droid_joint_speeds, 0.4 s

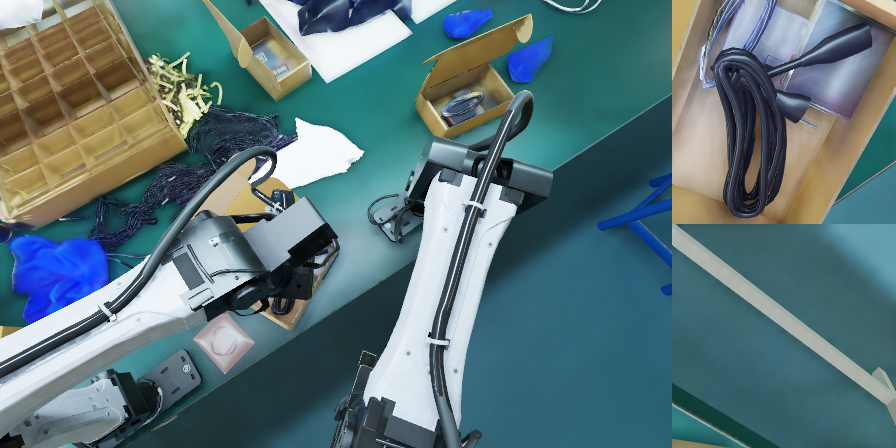R joints 124 113 107 -85 1 -90, -205 -2 162, 1 0 -100, -56 83 -1, 84. L joints -90 93 75 -64 -4 -49, 11 -11 137, 8 -16 -98, -66 -75 7, 56. Camera -118 -18 703, 25 -18 -95, -59 -81 -1

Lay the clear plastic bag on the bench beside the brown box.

done
